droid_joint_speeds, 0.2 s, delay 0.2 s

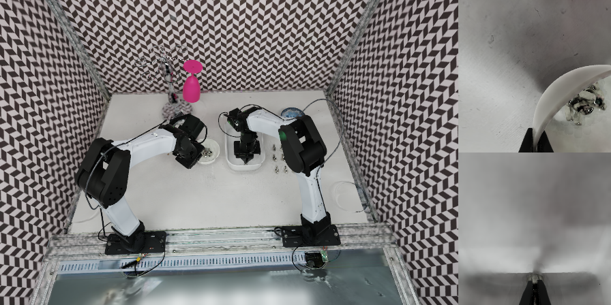R joints 32 122 88 -62 -3 32, 312 -100 30, -11 0 -99, 0 -100 0, 5. L joints -34 98 64 -39 2 -83, 298 102 68, 20 -19 -96, 73 -63 27, 6. Camera -184 -2 891, 53 -3 -85, -4 -100 1

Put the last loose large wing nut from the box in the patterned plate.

[-0.01, 0.04, 0.55, -0.48, 0.07, -0.45, 1.00, 0.00, 0.00, 0.00, 0.00, 0.00, 0.00, 1.00]
